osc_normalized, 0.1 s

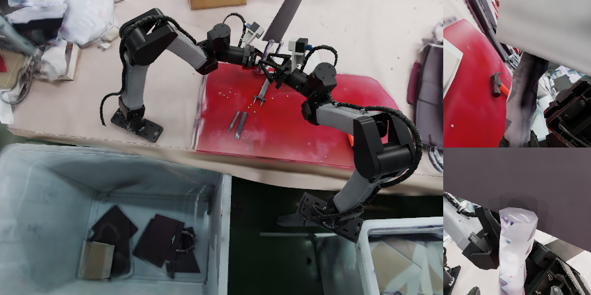R 316 24 201, 18 98 6, 93 -15 -33, 50. L 361 19 139, 23 -97 -2, -44 -13 89, 14. Camera -188 -77 826, 28 15 -95, 44 -90 -1

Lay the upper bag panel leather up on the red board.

[0.002, -0.002, -0.003, 0.000, 0.000, 0.000, -0.04, 0.000, 0.000, 0.000, 0.000, 0.000, 0.000, 1.00]
